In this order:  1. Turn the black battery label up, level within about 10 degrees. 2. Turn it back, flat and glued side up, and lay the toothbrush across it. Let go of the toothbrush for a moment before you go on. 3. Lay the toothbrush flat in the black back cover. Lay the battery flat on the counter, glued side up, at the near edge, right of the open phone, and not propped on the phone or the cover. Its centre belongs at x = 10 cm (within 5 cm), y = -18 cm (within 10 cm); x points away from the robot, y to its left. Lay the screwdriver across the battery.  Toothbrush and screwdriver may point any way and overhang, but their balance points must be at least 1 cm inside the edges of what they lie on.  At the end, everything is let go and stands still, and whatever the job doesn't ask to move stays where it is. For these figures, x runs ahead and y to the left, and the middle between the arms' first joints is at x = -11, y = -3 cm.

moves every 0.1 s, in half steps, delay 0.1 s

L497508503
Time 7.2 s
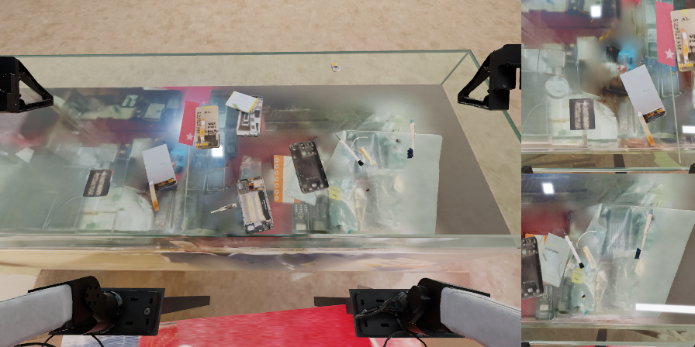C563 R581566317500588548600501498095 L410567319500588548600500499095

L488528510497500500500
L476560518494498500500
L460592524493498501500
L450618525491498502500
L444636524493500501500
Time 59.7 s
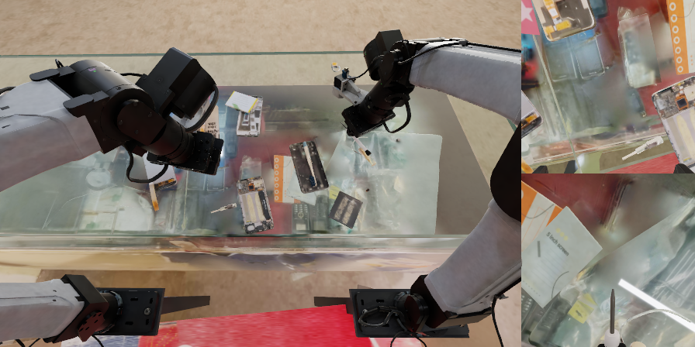C563 R556629348491598517589501546007 L467608317507595530598499478077

R500504500
R500504500
R500504500
R500504500
R500504500
R500504500
R500504500
R492504470499504498500
R486504441499508498500
R486502414499514498500
R485492437503510500500
R484488445507514502500
R484492442507516502500
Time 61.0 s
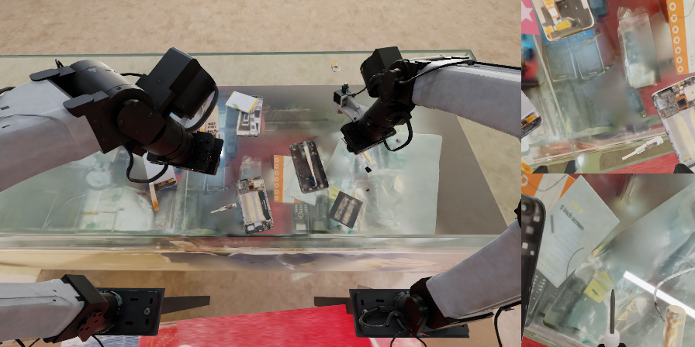C563 R554630336492599515590501543007 L467608317507595530598499478077

R482500418503518500500
R486498441503514500500
R487496445503516500500
R489500438503518500500
R485504415502518499500
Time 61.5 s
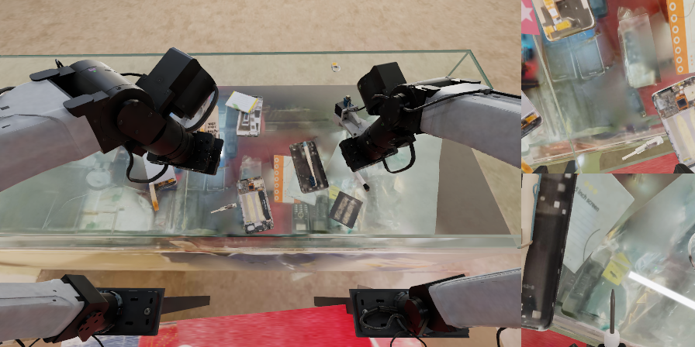C563 R551629324492598517593501537007 L467608317507595530598499478077

R487502437502514499500
R490512443502516499500
R493528437502518499500
R495532436499516498500
R498540462500514500500
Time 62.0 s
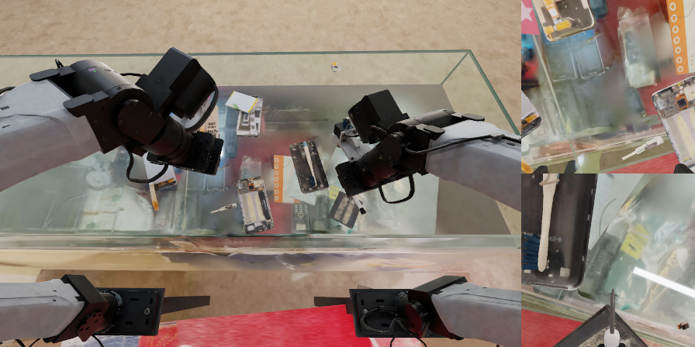C563 R548630310494598517595500531007 L467608317507595530598499478077

R500550494504512499500
R503554500504508499500
R503552500
R500532503
R500520506
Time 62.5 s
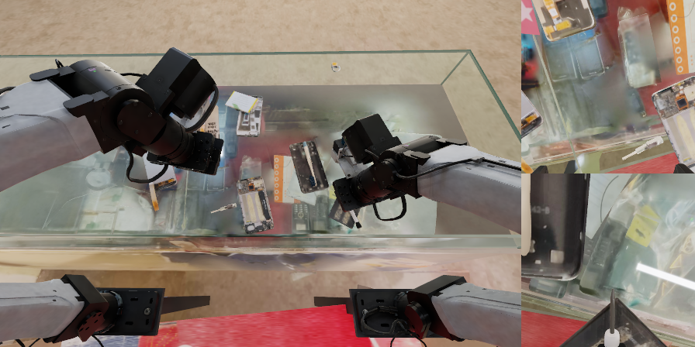C563 R548638307495598517596500527007 L467608317507595530598499478077

R500514503
R502514496
R503516492497502497521
R503516492497502497521
R503514492497502497514
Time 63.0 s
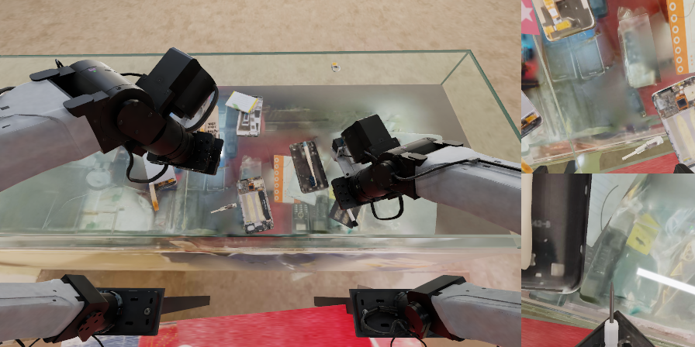C563 R548639308494598519596500526027 L467608317507595530598499478077

R503508495
hold
hold
R500480500
R500462497
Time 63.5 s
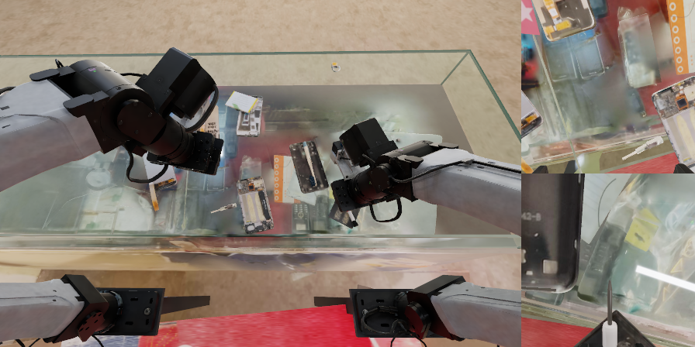C563 R548640307496598519597500526027 L467608317507595530598499478077

R504430489
R505398488
R507382481
R512382468
R512422465493498498500
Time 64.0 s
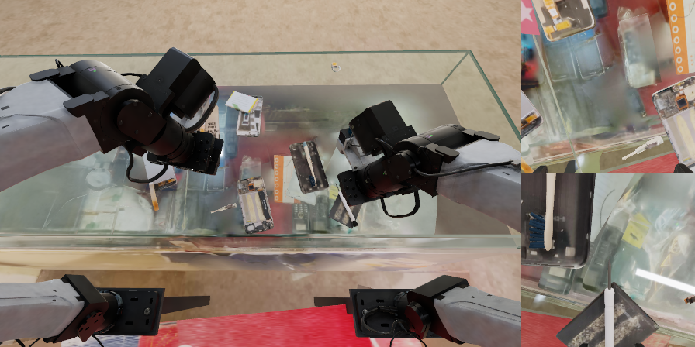C563 R548626307494597522597500526027 L467608317507595530598499478077

R512458468492498497500
R509486474492498497500
R504490483
R502488493
R502488496
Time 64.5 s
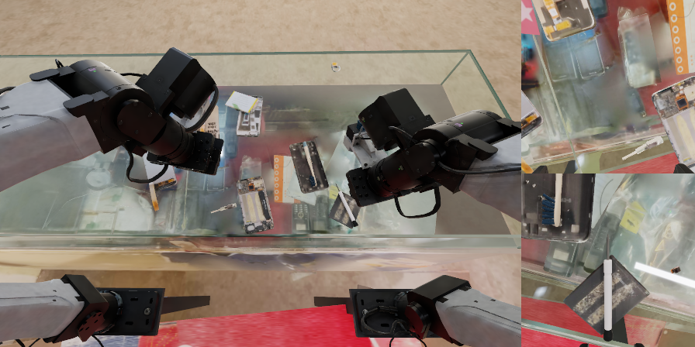C563 R549620303496598518597499526027 L467608317507595530598499478077

R500486500
R500488503
R498490504
R498494504
hold
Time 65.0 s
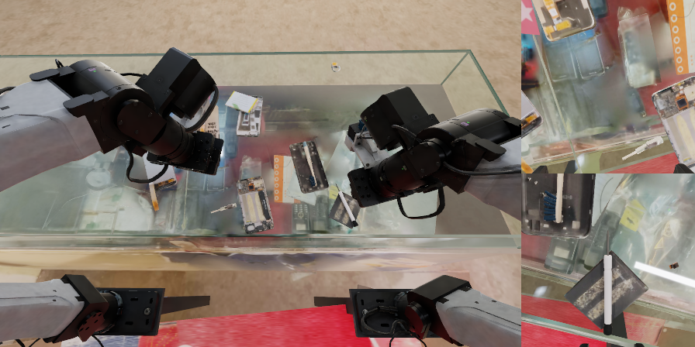C563 R550619302496598518597499526027 L467608317507595530598499478077

hold
hold
hold
hold
hold
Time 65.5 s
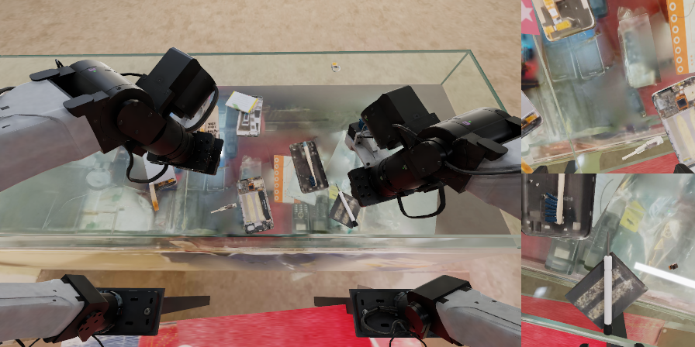C563 R550618303496598519597499526027 L467608317507595530598499478077

hold
hold
hold
hold
hold
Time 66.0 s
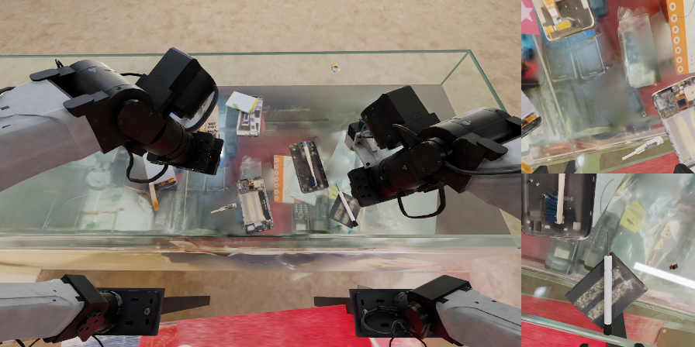C563 R550618303496598519596499526027 L467608317507595530598499478077

hold
hold
hold
hold
hold
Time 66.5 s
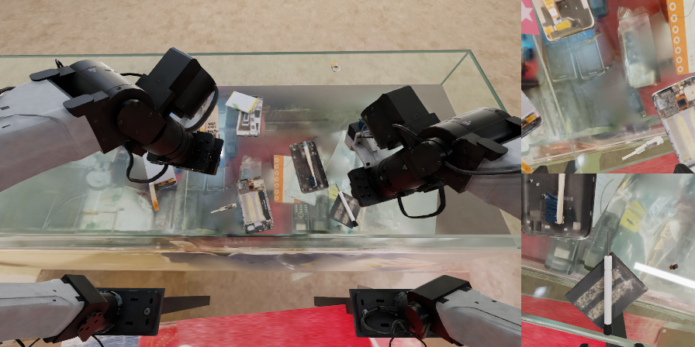C563 R550618303496598519596499526027 L467608317507595530598499478077

done
